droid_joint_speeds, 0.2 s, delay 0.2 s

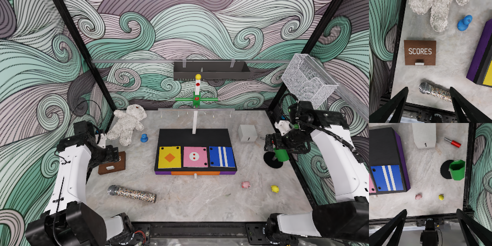R joints -8 84 90 -85 -1 -2, 273 -334 234, 19 -2 -98, -9 -100 0, 97. L joints 23 77 68 -65 3 8, 262 402 170, 29 6 -96, 24 -97 1, 78. Camera -55 59 792, 65 0 -76, 0 -100 0

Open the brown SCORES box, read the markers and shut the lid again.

[0.00, 0.00, 0.00, 0.00, 0.00, 0.00, 0.00, 0.22, -0.10, -0.43, 0.42, 0.11, 0.15, 0.32]
